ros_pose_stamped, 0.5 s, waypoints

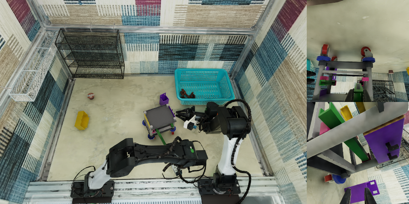R 367 -132 91, 22 97 -6, 44 -4 90, 18. L 163 -50 125, 62 26 -74, -39 92 0, 11. Camera -168 33 982, 57 -3 -82, -2 -100 1
right_pose: {position: {x: 0.3675, y: -0.1317, z: 0.0912}, orientation: {x: -0.243, y: -0.688, z: -0.679, w: 0.081}}
right_gripper: {position: 0.0184}
left_pose: {position: {x: 0.1629, y: -0.0496, z: 0.1253}, orientation: {x: -0.187, y: 0.915, z: 0.070, w: 0.351}}
left_gripper: {position: 0.0110}

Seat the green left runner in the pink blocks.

right_pose: {position: {x: 0.3801, y: -0.1203, z: 0.0813}, orientation: {x: -0.043, y: -0.710, z: -0.702, w: -0.031}}
right_gripper: {position: 0.0175}
left_pose: {position: {x: 0.1630, y: -0.0500, z: 0.1253}, orientation: {x: -0.187, y: 0.915, z: 0.070, w: 0.351}}
left_gripper: {position: 0.0000}
